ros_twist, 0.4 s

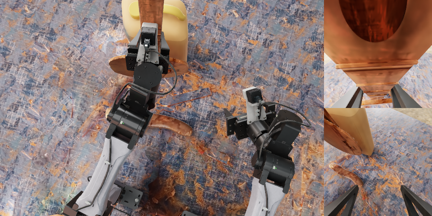R 407 -92 284, 55 46 -70, 62 -78 -2, 92. L 460 211 426, 92 29 -27, 29 -96 -2, 51. Camera 212 78 1137, 12 5 -99, 38 -92 0

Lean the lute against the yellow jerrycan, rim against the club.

right_twist: {linear: {x: 0.001, y: 0.001, z: -0.001}, angular: {x: 0.00, y: 0.00, z: 0.01}}
right_gripper: {position: 0.092}
left_twist: {linear: {x: 0.000, y: -0.001, z: 0.000}, angular: {x: 0.00, y: 0.02, z: 0.00}}
left_gripper: {position: 0.009}
